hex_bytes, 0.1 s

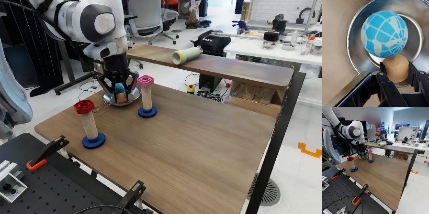R -154 374 640, 0 100 0, 99 0 14, 33. Camera 401, -2 55 84, 100 4 0

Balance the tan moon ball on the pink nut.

80580671A7F67EC7DCFFD
